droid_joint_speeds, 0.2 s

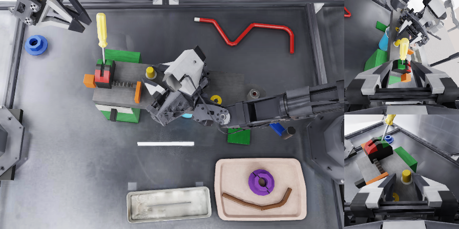R joints 0 8 29 -101 36 122, 123 27 180, 57 71 -40, 78 -63 -1, 31. L joints 64 -6 26 -66 82 68, 198 160 263, -40 -81 -43, -80 8 59, 35. Camera -151 -22 794, 29 1 -96, 0 -100 -1

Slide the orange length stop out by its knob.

[0.00, -0.01, 0.00, 0.01, 0.00, -0.01, 0.47, -0.29, -0.43, 0.19, 0.64, -0.37, 0.01, 0.38]
